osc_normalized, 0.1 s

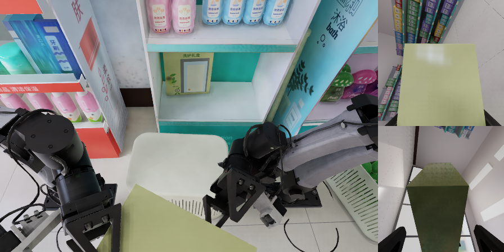R -144 -73 294, -91 37 18, 6 -32 95, 91. L -217 108 357, -88 -45 -17, -2 37 -93, 74. Camera -245 -2 724, 59 -2 -81, -2 -100 2

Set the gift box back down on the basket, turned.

[-0.030, 0.016, 0.004, -0.006, 0.001, -0.003, -1.00, 0.000, 0.000, 0.000, 0.000, 0.000, 0.000, 0.19]
